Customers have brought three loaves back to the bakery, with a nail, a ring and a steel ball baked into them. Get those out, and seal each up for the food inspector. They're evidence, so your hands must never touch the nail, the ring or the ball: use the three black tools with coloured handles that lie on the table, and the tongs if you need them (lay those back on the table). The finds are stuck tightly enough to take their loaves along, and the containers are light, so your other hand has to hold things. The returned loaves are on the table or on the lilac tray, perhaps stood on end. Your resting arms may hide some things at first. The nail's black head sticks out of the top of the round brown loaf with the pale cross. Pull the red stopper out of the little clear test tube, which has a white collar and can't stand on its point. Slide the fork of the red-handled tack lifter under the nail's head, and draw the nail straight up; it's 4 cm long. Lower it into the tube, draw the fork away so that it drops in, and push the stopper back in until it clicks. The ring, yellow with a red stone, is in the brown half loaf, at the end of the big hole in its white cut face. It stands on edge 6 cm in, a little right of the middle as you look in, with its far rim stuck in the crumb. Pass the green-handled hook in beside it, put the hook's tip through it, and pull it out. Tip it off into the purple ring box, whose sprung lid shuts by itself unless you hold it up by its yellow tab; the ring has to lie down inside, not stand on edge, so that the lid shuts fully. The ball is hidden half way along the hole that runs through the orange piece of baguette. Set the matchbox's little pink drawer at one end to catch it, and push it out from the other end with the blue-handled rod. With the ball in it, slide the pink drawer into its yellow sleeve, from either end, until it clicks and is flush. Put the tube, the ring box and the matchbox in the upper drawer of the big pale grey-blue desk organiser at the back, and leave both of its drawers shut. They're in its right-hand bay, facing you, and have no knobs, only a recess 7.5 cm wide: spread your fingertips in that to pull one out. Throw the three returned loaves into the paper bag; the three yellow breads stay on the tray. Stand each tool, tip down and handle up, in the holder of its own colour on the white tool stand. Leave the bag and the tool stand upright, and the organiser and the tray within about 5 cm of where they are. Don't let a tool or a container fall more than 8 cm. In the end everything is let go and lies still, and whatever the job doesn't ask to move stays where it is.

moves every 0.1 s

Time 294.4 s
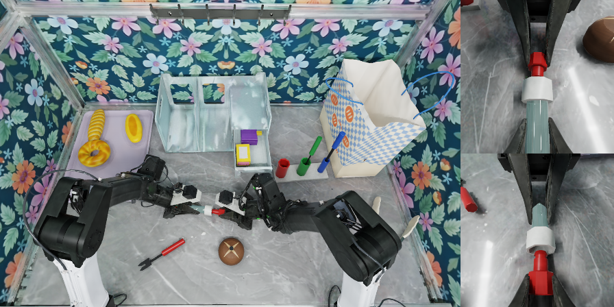C558 R491708327418556510513501599023 L473707330583556490489499401022

R517493497
R513491497 L501498499
R511491496 L501498499
R511492496 L501498499
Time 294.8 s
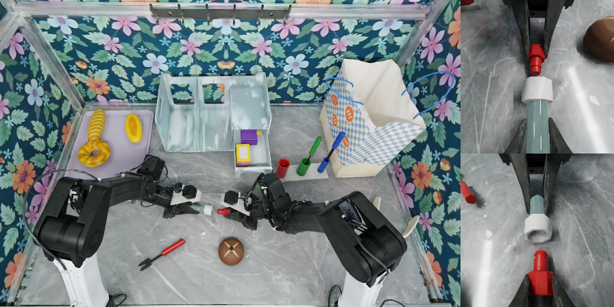C558 R495708328418556511513500599023 L473707330583556491489499401022

R512492495
R512492495 L501498499
R510492495 L501498499
R507492495
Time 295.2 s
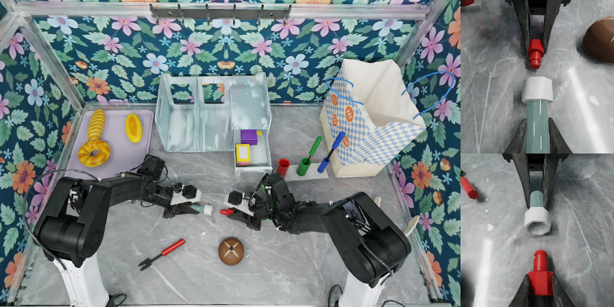C558 R498708327418556511513500599023 L473707330583555490489499401022

R505492496
R504492496
R504492496
R504492496
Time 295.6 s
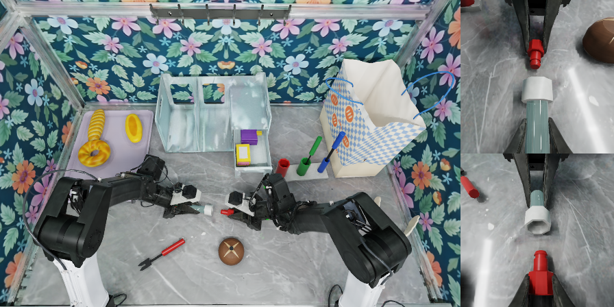C558 R498708327418556511513500599023 L473707330583555490489499401022

R504492496
R502493497
R500494498
R499497498
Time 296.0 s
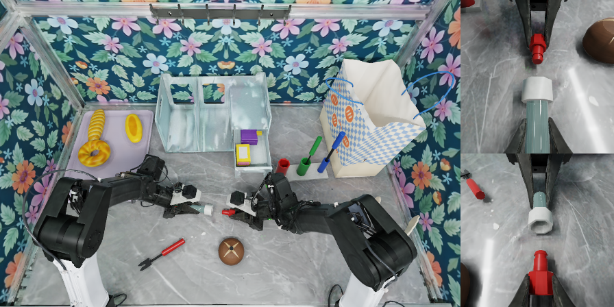C558 R499706326417556509512500599023 L473707330583555491489500401022

hold
hold
hold
hold
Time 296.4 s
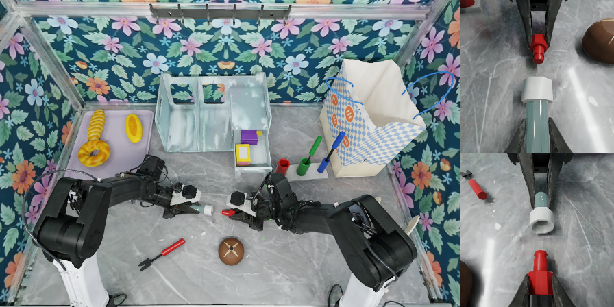C558 R499706326417555509511501599023 L473707330583555491489500401021

R500499501500500499521 L500500501500500500521
R500499501500500499521 L500500501500500500521
R500500501500500499515 L500501501500500500515
R499500502
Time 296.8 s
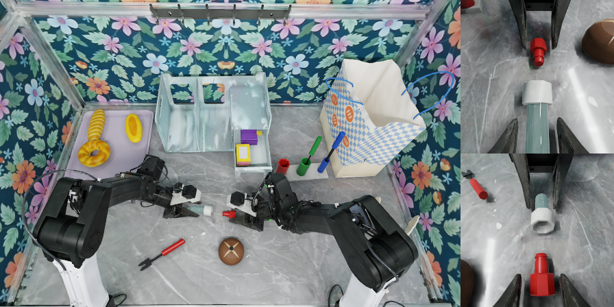C558 R499706326418556508511501599043 L473707330583555490489500401041

R499500502
R499499502
R507490501 L496488501
R515480500 L492475501
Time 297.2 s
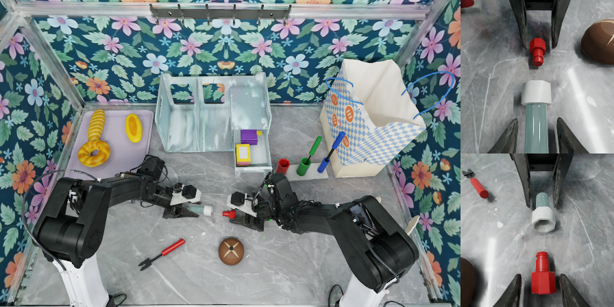C558 R500705326418557508511501599043 L473706329583555490489498401041

R511472496501497500500 L482465504500496502500
R504471490500493500500 L473460507501492503500
R483476479499487498500 L458464508499486507500
R469480472497483496500 L448471507497481510500
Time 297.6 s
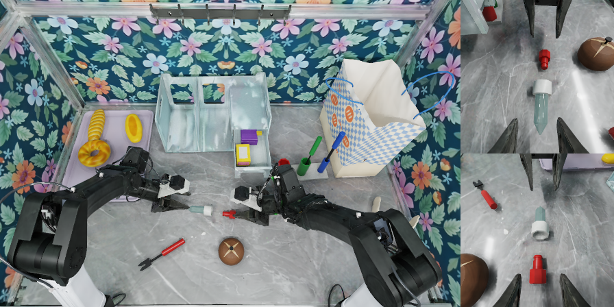C558 R500695325417556506506497600043 L465693332583556500499501400041

R454484464497479495500 L438477509495477514500
R448486463497478495500 L433481509493474516500
R448497464497478494500 L430483508492472517500
R449511464496478492500 L429483509492471517500
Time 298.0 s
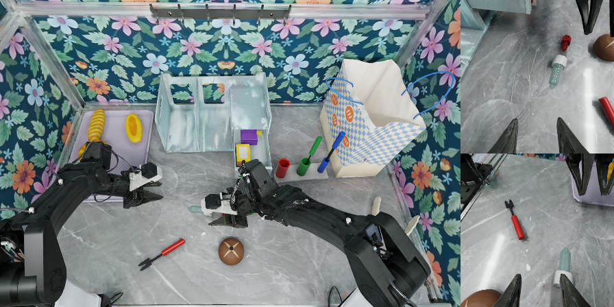C558 R481685315419557488481493598043 L444684335574564520525500403041

R450528464496478490500 L428481509492471517500
R451536464496479490500 L428481510492470517500
R451539466498479490500 L449490506493479513500
R451539468499479491500 L471499501493487510500
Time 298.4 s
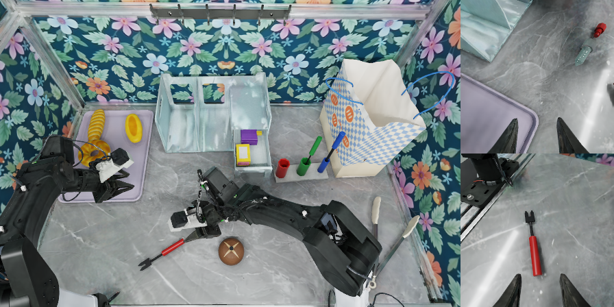C558 R463692305428561468458496590043 L426676339559572535549501413041

R469531478499485492500 L488505498494494506500
R488524487499492493500 L492505498495497505500
R504518493498498494500 L493503500497498505500
R505515498498500495500 L493503501498498505500
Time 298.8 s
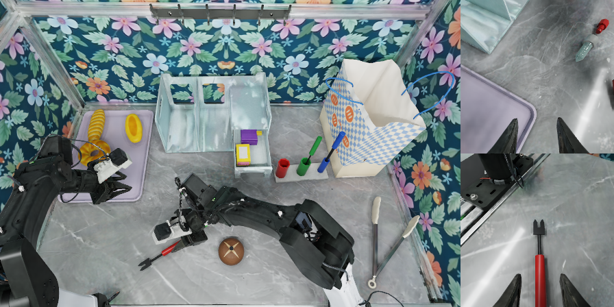C558 R456695300433563461448497585043 L424677337557575534552499414041

R504514500499500496500 L494502502499498504500
R504514500499500496500 L496502502
R503513500499501496500 L498501502
R502511501499501497500
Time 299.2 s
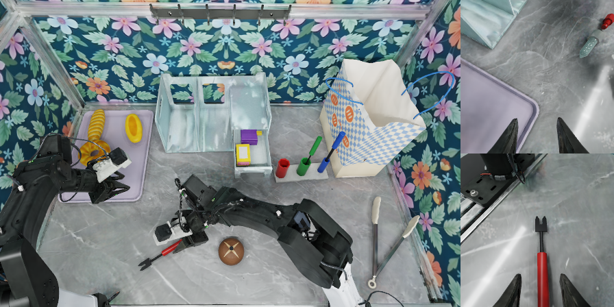C558 R457698299435565461448499585043 L423677338554577534553500415041

R501506501
R500502500
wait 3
R494506499
R489512497500498500500
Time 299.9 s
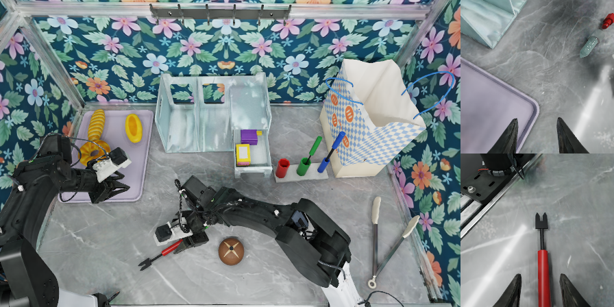C558 R457700300436566461448500585043 L423677338554577534553500415041

R488512498
R487511497
R487507494
R486505494502498503500
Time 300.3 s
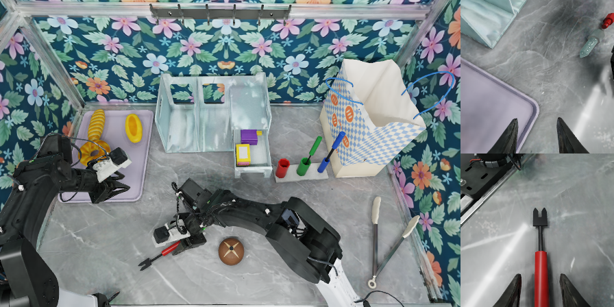C558 R455705299437566460447502585043 L423678338554577534553500415041

R487503495501499503500
R489503496
R489503496
R489503496
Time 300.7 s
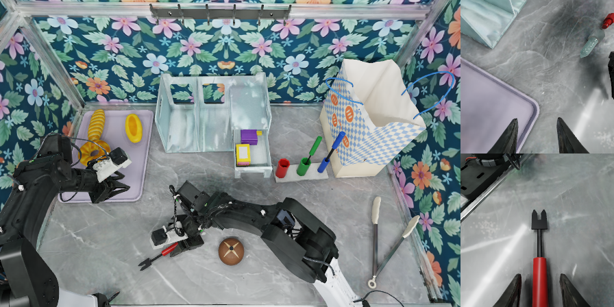C558 R453706299437566460447501585043 L423678338554577534553500415041

R489505495
R490505495
R491502496
R492499497
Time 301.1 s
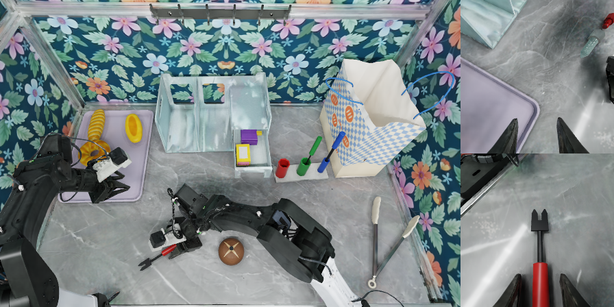C558 R452709298437566459447502585043 L423678338554577534553500415041

R493497497
R494498497
R494498497
R494498497
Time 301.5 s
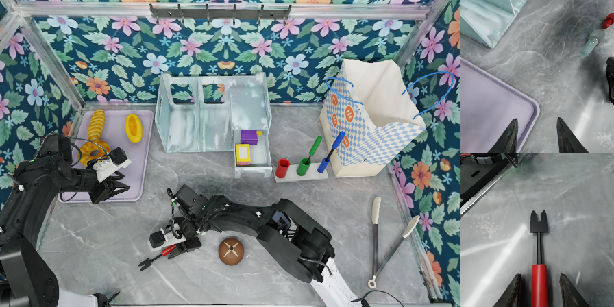C558 R452708298436566460447501585043 L423678338554577534553500415041

R495498497
R497499499
hold
hold
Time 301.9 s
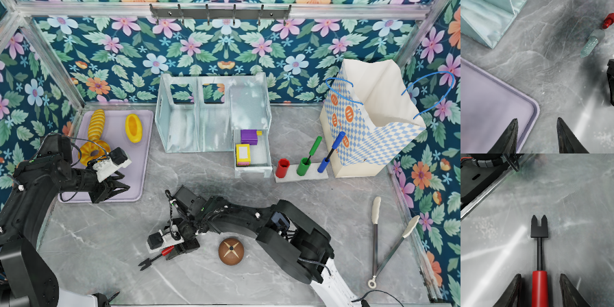C558 R451708297436565460447500585043 L423678338554577534553500415041

hold
hold
R500500501500500500464 L500500499500500500540
R500499501500500500464 L500500499500500500540
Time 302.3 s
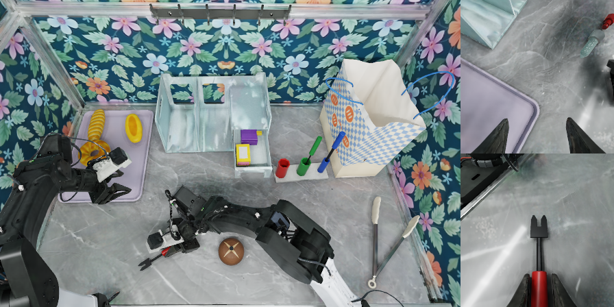C558 R450708297436565460447500585020 L423678338554577534553500415070

R501500500500500500482 L500500499500500500532
R501500500500500500493 L500500499500500500512
R501500500500500499493 L500500499500500500507
R501500500500500500493 L500500499
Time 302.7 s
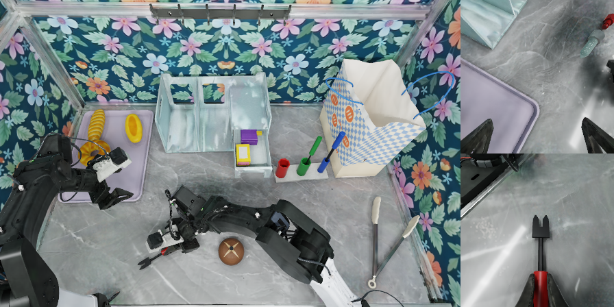C558 R450708297436565460447500585015 L423678338554577534553500415091

L500500500
hold
R507487502500502498490
R513475504500504496490
R529467508500510492490
R544460513500516489490
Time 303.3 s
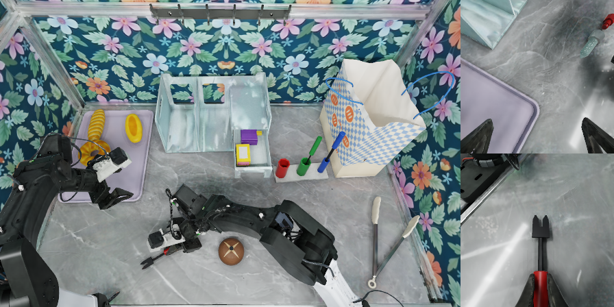C558 R452707297438567461449502586015 L423678338554577534553500415091

R560459520501522486490
R568464525501526483490
R574473525500528481490 L519507489500507496500
R577479522499529479490 L538513478501513493500
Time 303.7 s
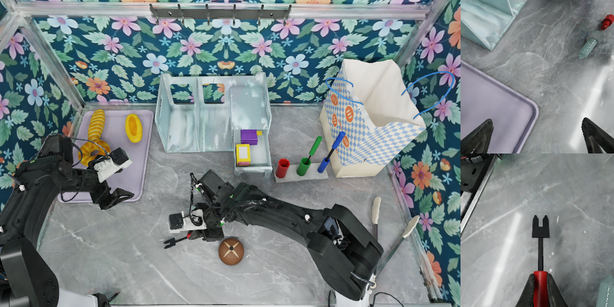C558 R473694306441578479474506596015 L426679337556576532551498414091

R579482520498529478490 L554519468501518490500
R579481519499529477490 L559516466503520489500
R581481518499529477490 L557511470506520489500
R583482517498529477490 L557510472507520488500
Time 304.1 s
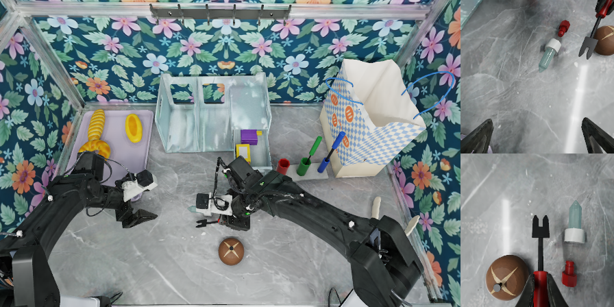C558 R495687315453588495505508600015 L445687325569570517531492405091

R584482515498529477490 L557511471507520487500
R584482515498529477490 L557511472507520487500
R582478515499528477490 L556511473507519486500
R580473517500528478490 L557511474506518486500
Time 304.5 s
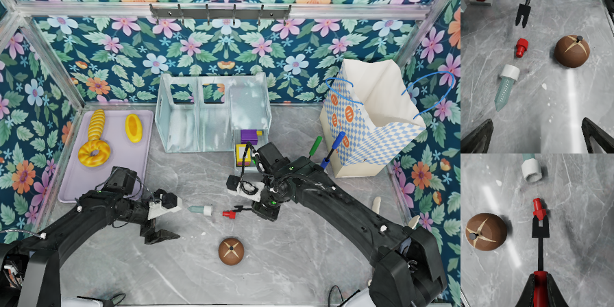C558 R518683323473596505535505593015 L464692314579561501507493400091

R557478509500520484490 L557512474505517486500
R535485499500511489490 L557514475504517486500
R517492493500504494490 L557514476504517486500
R509492492500501497490 L558514477504517485500
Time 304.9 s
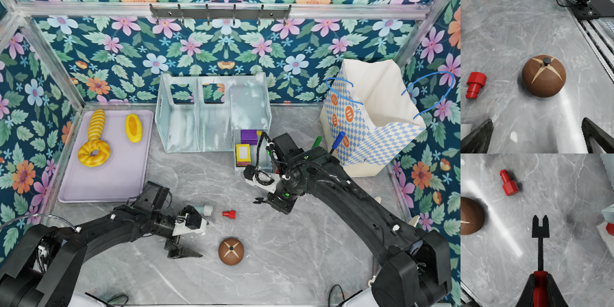C558 R529680326485599507547501588015 L482699303584551484485494401091

R506491495 L540506487504511488500
R505491495 L521499498504504491500
R503492497 L507493507504500494500
R502494498 L502495506503499496500
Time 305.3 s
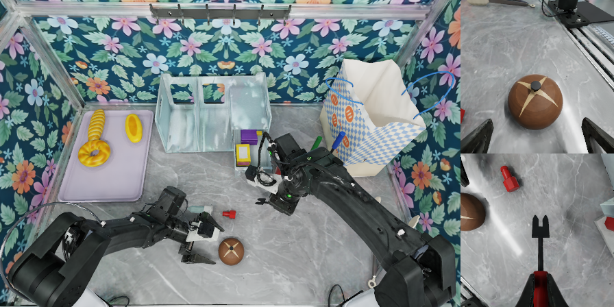C558 R530678325486599507548500588015 L490700300587545478477499403091

R500498499 L500498504
L499499503
hold
hold
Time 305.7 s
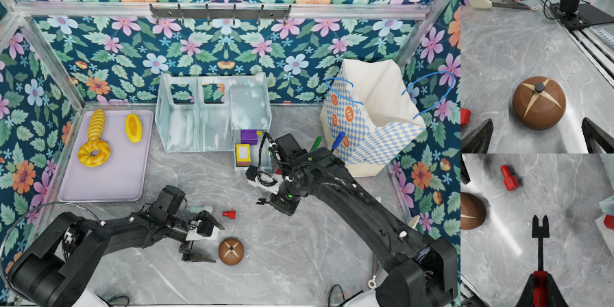C558 R530678325486599508548500588015 L490699301588544480477500403091

hold
hold
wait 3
L506505497
L512510495500500499500
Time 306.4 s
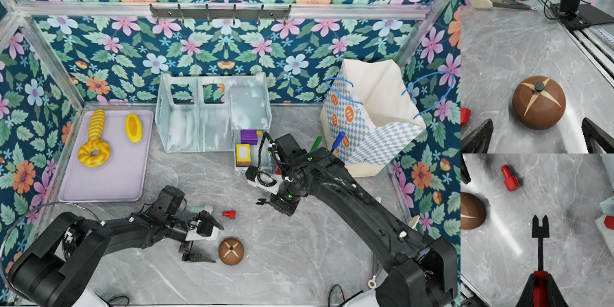C558 R530678324486599508548500588015 L490700301588543480478500403091

L511510496
L513511497500500499500
L514507501
L515508500
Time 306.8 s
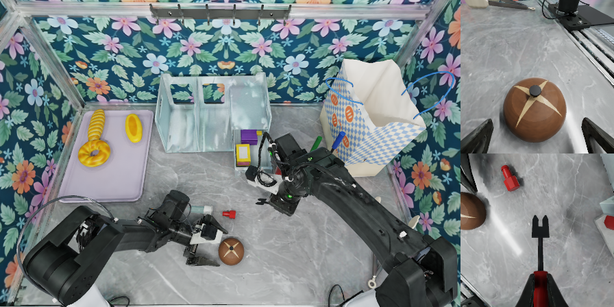C558 R530678324486599508548500588015 L494703299588541478476498403091

L511507500
L509506503503498500500
L508507504504498501500
L509508503503498501500
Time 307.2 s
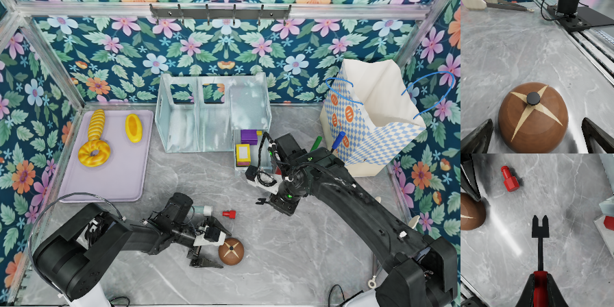C558 R530678325486599508548500588015 L496704298589540477476498403091

L510509502503498502500
L510509503503498502500
L508508503503498502500
L506506505503498501500
